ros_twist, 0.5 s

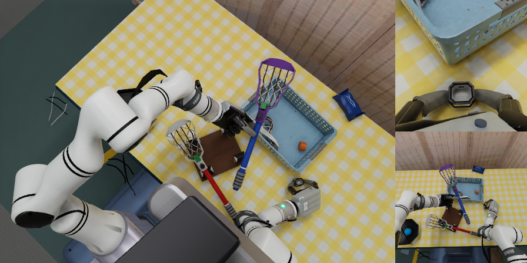R 505 -230 14, 43 53 -73, 77 -64 -1, 28, tips -10 75 128, -9 127 135, -15 89 80, -33 88 75, -52 93 72. L 467 -9 248, 2 -100 1, 48 0 -87, 20, tips -7 80 128, -5 125 136, 5 90 80, 22 91 75, 41 97 72. Camera 210 -18 1110, 17 16 -97, 67 -74 0

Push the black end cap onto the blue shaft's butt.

right_twist: {linear: {x: -0.028, y: 0.006, z: 0.083}, angular: {x: 0.05, y: 0.10, z: 0.14}}
right_gripper: {position: 0.000}
right_thumb: {thumb_x: 0.000, thumb_y: 0.000, thumb_z: 0.000}
right_index: {index_x: 0.000, index_y: 0.000, index_z: 0.000}
right_middle: {middle_x: 0.000, middle_y: 0.000, middle_z: 0.000}
right_ring: {ring_x: 0.000, ring_y: 0.000, ring_z: 0.000}
right_little: {little_x: 0.000, little_y: 0.000, little_z: 0.000}
left_twist: {linear: {x: -0.021, y: -0.026, z: 0.017}, angular: {x: -0.03, y: 0.03, z: 0.09}}
left_gripper: {position: 0.000}
left_thumb: {thumb_x: 0.000, thumb_y: 0.000, thumb_z: 0.000}
left_index: {index_x: 0.000, index_y: 0.000, index_z: 0.000}
left_middle: {middle_x: 0.000, middle_y: 0.000, middle_z: 0.000}
left_ring: {ring_x: 0.000, ring_y: 0.000, ring_z: 0.000}
left_little: {little_x: 0.000, little_y: 0.000, little_z: 0.000}
